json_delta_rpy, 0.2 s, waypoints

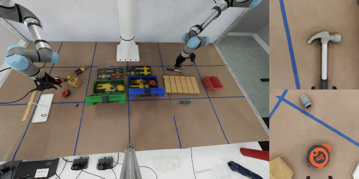R 491 -584 107, 0 0 -100, 51 -86 0, 34. L 257 514 61, -1 1 -100, 98 -19 -1, 31. Camera 856 -3 807, -42 7 -91, 6 100 5

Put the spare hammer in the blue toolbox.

{"right": {"position": {"x": -0.3, "y": -0.1, "z": 0.6}, "rotation": {"roll": 0.4, "pitch": -0.2, "yaw": 0.0}}, "left": {"position": {"x": -1.1, "y": -2.5, "z": -7.2}, "rotation": {"roll": 0.0, "pitch": 0.0, "yaw": 0.4}}}
